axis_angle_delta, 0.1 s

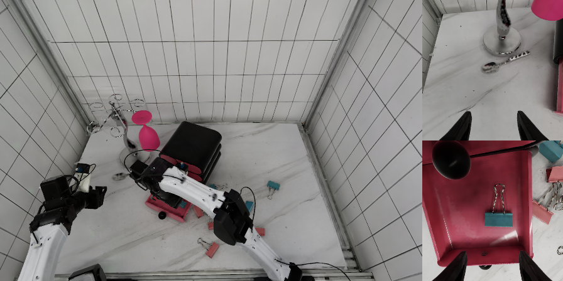R 282 83 105, 22 -9 -97, -52 -85 -4, 59. L 294 349 156, 75 -7 -65, -9 -100 0, 54. Camera -115 -57 901, 65 -1 -76, -1 -100 0

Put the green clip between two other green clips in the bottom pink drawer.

right position: -0.9 -0.9 0.8; rotation: -0.69 0.33 0.64 2.2; gripper: 5.9
left position: 0.0 0.0 0.0; rotation: 0.22 0.70 0.68 0.2; gripper: 5.5
